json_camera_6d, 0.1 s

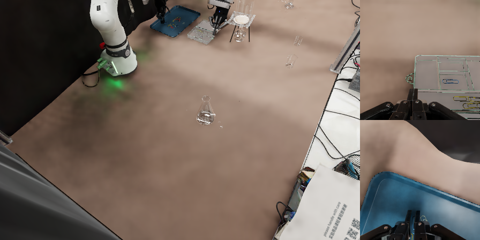R -114 -647 1509, 6 54 84, 28 -81 51, 8. L 209 -525 1398, -30 89 35, -83 -42 36, 2. Camera 900, -7 -56 -82
{"right": {"position": [-0.114, -0.647, 1.509], "rotation": [-0.959, -0.201, 0.198, 0.276, -0.814, 0.510], "gripper": 0.008}, "left": {"position": [0.209, -0.525, 1.398], "rotation": [-0.469, 0.186, -0.863, -0.831, -0.424, 0.360], "gripper": 0.002}}

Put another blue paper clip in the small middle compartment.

{"right": {"position": [-0.085, -0.642, 1.470], "rotation": [-0.961, -0.181, 0.211, 0.268, -0.806, 0.528], "gripper": 0.007}, "left": {"position": [0.209, -0.525, 1.398], "rotation": [-0.470, 0.186, -0.863, -0.831, -0.424, 0.361], "gripper": 0.000}}
